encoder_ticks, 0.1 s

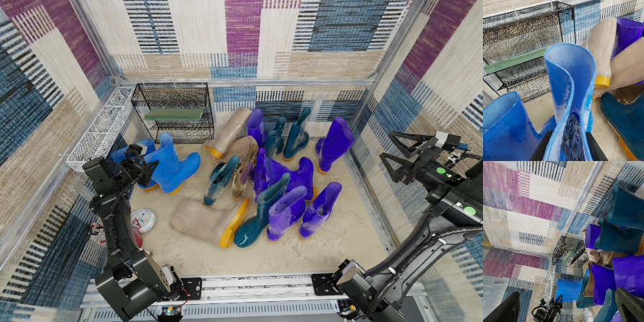R joints -54 59 91 -48 -80 55, 235 -333 490, 89 44 -7, 9 -33 -94, 91. L joints 33 71 62 -18 55 32, 362 373 304, 87 -41 -27, -46 -87 -16, 28. Camera -116 62 876, 63 -2 -77, -3 -100 0
1438,2720,3086,1507,1141,2677,91,2421,2855,2757,1847,2676,2417,28

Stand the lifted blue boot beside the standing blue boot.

1437,2728,3050,1477,1167,2699,92,2420,2802,2652,2028,2717,2412,0
